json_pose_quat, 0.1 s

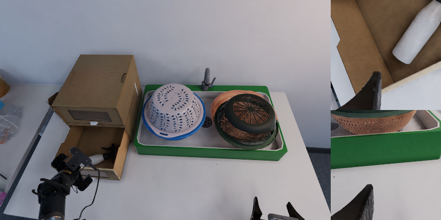R 176 -301 141, 95 -7 -31, -8 -100 -1, 100. L 242 408 175, 55 27 -79, -43 -71 -55, 97. Camera -6 -2 889, 60 11 -79, 9 -99 -6
{"right": {"position": [0.176, -0.301, 0.141], "rotation": [0.017, 0.810, -0.036, 0.585], "gripper": 0.100}, "left": {"position": [0.242, 0.408, 0.175], "rotation": [0.230, -0.896, 0.300, -0.232], "gripper": 0.097}}

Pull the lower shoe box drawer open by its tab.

{"left": {"position": [0.272, 0.419, 0.194], "rotation": [0.175, -0.880, 0.396, -0.198], "gripper": 0.098}}
